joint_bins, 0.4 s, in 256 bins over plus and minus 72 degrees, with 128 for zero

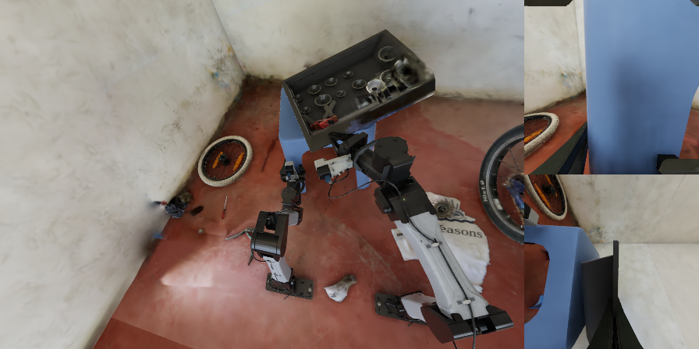R joints 24 85 100 -16 -19 -90, 385 25 511, 72 69 -1, 1 1 100, 4. L joints -4 107 41 80 -10 4, 483 206 243, 96 10 24, 11 -99 -2, 59. Camera -15 -5 998, 46 37 -81, 18 -93 -32

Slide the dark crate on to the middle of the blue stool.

131 129 129 129 133 127 0 128 128 128 128 128 128 115
